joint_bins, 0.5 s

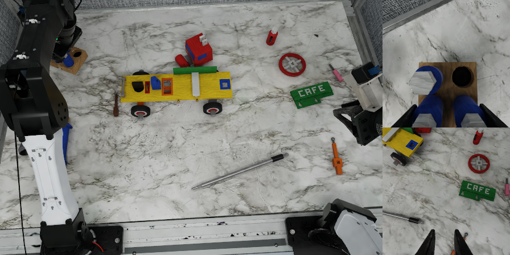R joints -25 55 56 -63 -33 -46, 234 -309 213, 58 33 -75, 49 -87 0, 23. L joints 2 140 131 -65 -26 -59, 532 396 91, 21 45 -87, 90 -44 0, 68. Camera -24 27 790, 38 -1 -93, -5 -100 -1

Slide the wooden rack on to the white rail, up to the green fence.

128 128 128 128 128 128 65 109 95 119 114 151 181 75
